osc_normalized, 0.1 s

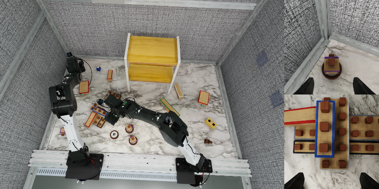R 258 182 77, 18 46 -87, 92 -39 -1, 85. L 605 482 83, 77 38 -52, 45 -89 1, 60. Camera -91 0 981, 48 0 -88, 4 -100 2

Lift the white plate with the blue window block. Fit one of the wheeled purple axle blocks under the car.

[0.011, 0.014, -0.056, -0.006, 0.002, -0.006, -0.85, 0.030, 0.017, -0.046, 0.003, -0.001, 0.003, -0.33]
